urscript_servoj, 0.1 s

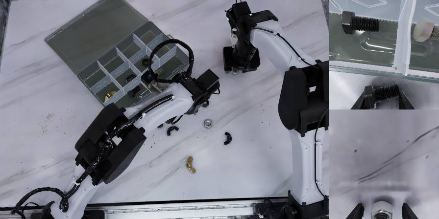R joints 14 137 111 -64 0 13, 445 -202 14, -1 -1 -100, -1 -100 1, 50. L joints -50 133 99 -60 -28 -97, 337 38 18, 33 36 -87, 73 -69 0, 41. Camera 12 40 901, 33 -1 -94, -4 -100 0
servoj([0.2363, 2.3914, 1.9456, -1.1249, 0.0066, 0.2314]) # right
rq_move(121) # right
servoj([-0.8658, 2.3142, 1.7296, -1.0490, -0.4974, -1.6885]) # left
rq_move(143) # left

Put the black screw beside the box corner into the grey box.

rq_move(119) # right
servoj([-0.8665, 2.3116, 1.7347, -1.0569, -0.4973, -1.6892]) # left
rq_move(187) # left
